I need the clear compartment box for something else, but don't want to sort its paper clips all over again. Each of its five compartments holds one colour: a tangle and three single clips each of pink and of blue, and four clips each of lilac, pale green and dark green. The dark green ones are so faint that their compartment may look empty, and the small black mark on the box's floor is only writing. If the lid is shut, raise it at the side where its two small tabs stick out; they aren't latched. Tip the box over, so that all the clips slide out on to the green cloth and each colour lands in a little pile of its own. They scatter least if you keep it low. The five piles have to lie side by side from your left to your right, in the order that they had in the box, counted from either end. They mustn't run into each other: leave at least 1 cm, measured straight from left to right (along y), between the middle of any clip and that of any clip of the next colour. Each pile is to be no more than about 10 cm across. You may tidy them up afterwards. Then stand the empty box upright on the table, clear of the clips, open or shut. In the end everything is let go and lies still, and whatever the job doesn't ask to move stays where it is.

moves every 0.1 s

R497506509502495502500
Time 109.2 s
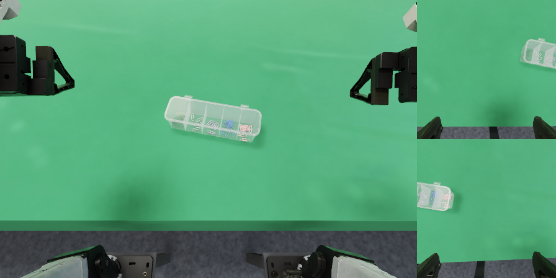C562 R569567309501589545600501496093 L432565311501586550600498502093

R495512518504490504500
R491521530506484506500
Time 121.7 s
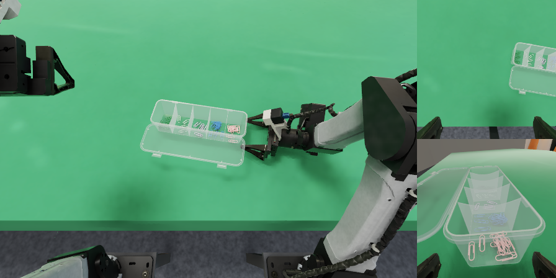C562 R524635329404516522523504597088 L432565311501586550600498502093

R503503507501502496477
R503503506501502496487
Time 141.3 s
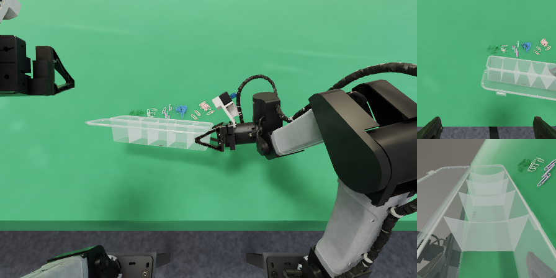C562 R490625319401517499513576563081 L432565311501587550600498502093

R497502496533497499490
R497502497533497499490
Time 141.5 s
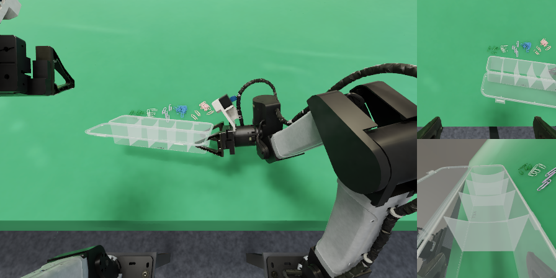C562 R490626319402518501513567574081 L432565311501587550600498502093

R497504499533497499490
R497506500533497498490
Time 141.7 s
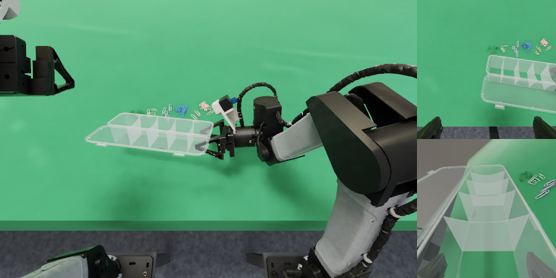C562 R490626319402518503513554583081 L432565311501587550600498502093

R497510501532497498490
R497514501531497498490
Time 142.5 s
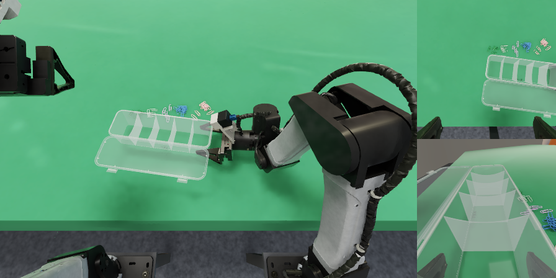C562 R490632321402517511512506599081 L432565311501587550600498502093

R497514498505499500490
R497515497
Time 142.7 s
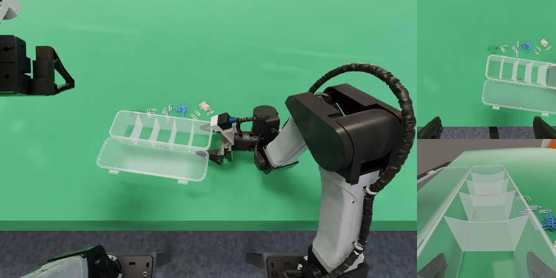C562 R490633321402517511512503599081 L432565311501587550600498502093

R497512497
R497509498
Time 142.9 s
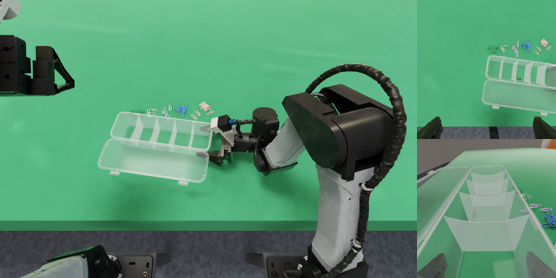C562 R490634321402517511512503599081 L432565311501587550600498502093

R497506498
R497506498
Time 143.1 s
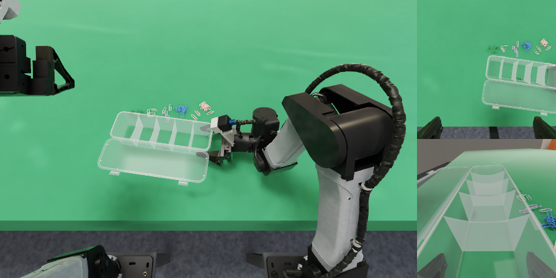C562 R490634321402516511512502599081 L432565311501587550600498502093

R497506498
R497507497
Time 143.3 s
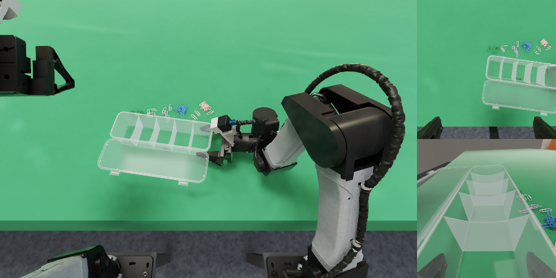C562 R490634321402516511512502599081 L432565311501587550600498502093

R497506498
R498504499
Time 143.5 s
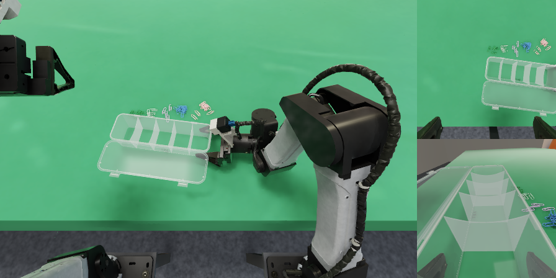C562 R490635321402517511511502599081 L432565311501587550600498502093

R499502500
R500502499
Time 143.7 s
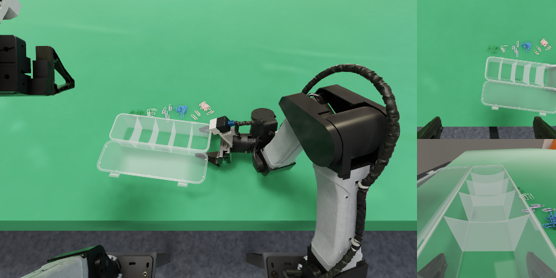C562 R489635321402516510511502599081 L432565311501587550600498502093

R500502499
R500502499
R500502499
R500502499
R500502499
R500502499
R500502499
R500502499
R500502499499500499514
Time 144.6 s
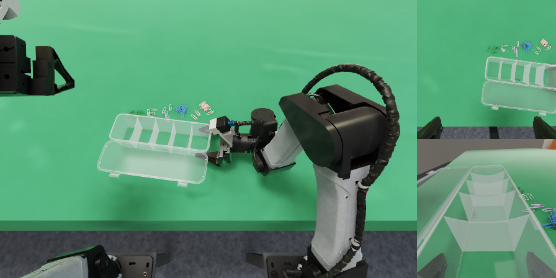C562 R489635321402516510511502599082 L432565311501587550600498502093

R500502499499500499513
R501502499499500499510
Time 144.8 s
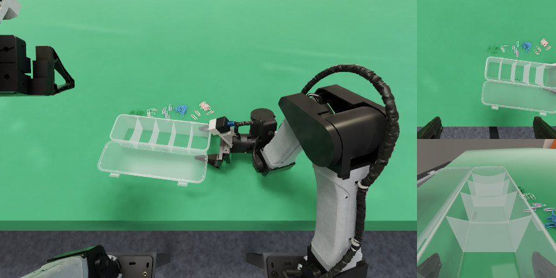C562 R489636320402517510510502599092 L432565311501587550600498502093

hold
hold
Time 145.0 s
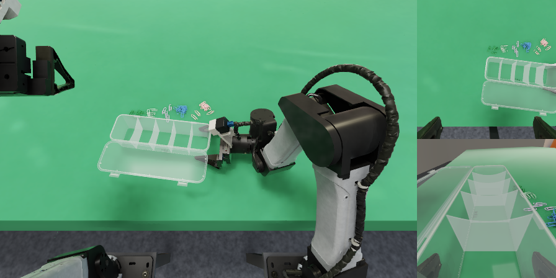C562 R489636320402517510510503599093 L432565311501587550600498502093

hold
R507499501500502499500
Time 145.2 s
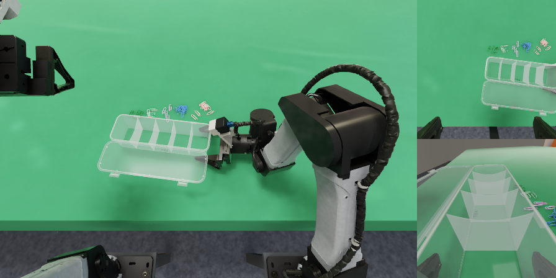C562 R489636320402518510510503599093 L432565311501587550600498502093

R512499501500503498500
R522498500500506498500
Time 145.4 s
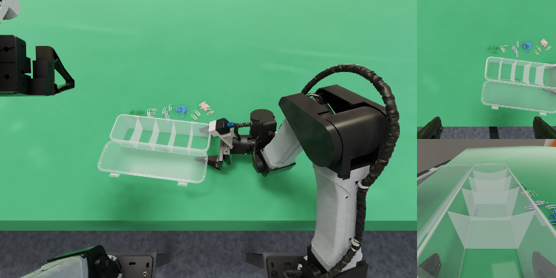C562 R490637320402518510511502599093 L432565311501587550600498502093

R531497498499509498500
R539492499498513497500
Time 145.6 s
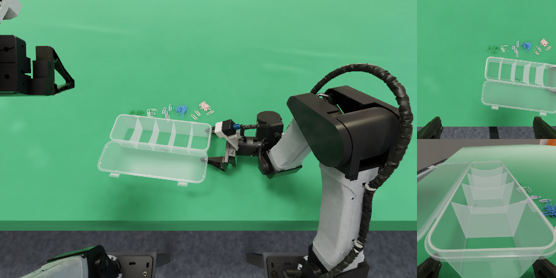C562 R495637319403519514515503599093 L432565311501587550600498502093

R540487501498515495500
R535474505497516490500
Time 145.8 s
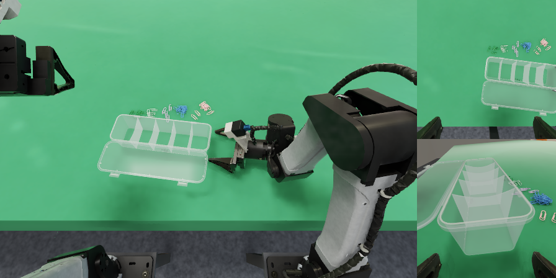C562 R502635319405522521523505597093 L432565311501587550600498502093

R530462508498516487500
R523455508496516483500
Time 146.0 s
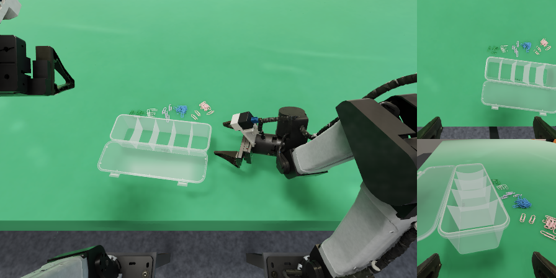C562 R506626322408526529531500595093 L432565311501587550600498502093

R521459504491516481500
R515483499488512485500
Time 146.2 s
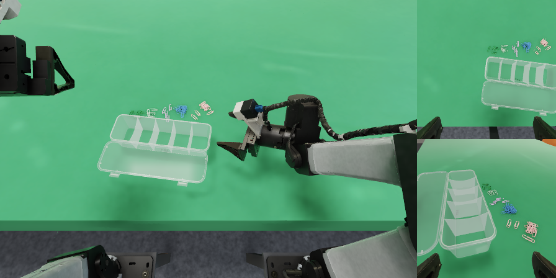C562 R508616323413533536537497593093 L432565311501587550600498502093

R511501498488508489500
R507516494489505493500
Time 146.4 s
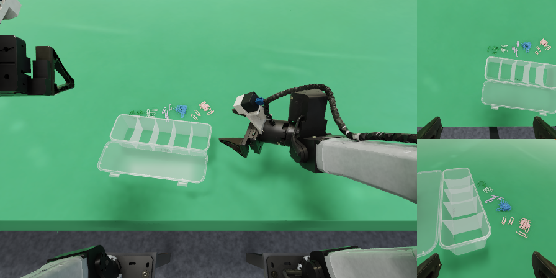C562 R509616323416539537540500592093 L432565311501587550600498502093

R504514495492503496500
R502506498497502498500
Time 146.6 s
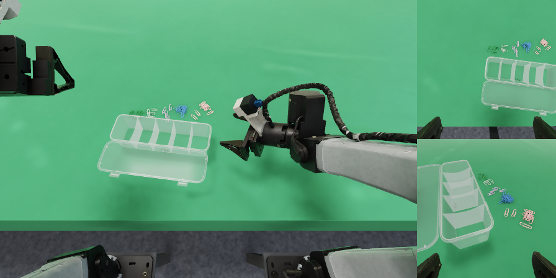C562 R510618322417542537541503591093 L432565311501587550600498502093

R501502500
hold
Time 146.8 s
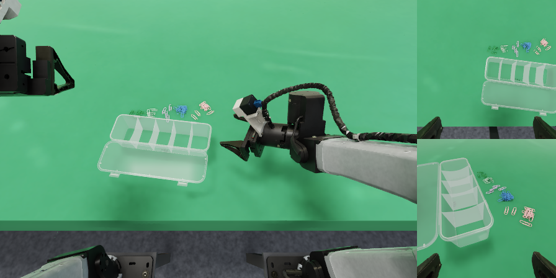C562 R510619322417543537542503591093 L432565311501587550600498502093

hold
hold
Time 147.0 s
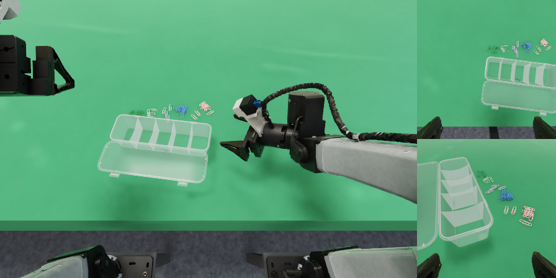C562 R510619322418543537542503591093 L432565311501587550600498502093

hold
hold
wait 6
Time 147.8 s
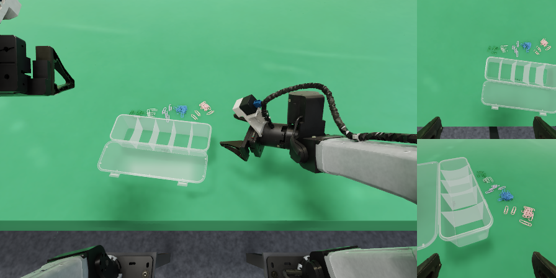C562 R510619322418543537542503591093 L432565311501587550600498502093

hold
hold
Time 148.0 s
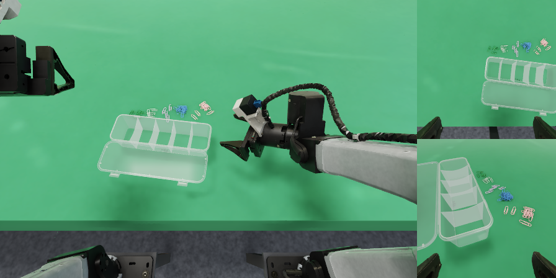C562 R510619322418543537542503591093 L432565311501587550600498502093

hold
hold
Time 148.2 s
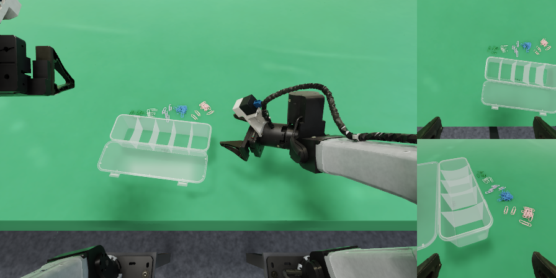C562 R510619322418543537542503591093 L432565311501587550600498502093

done
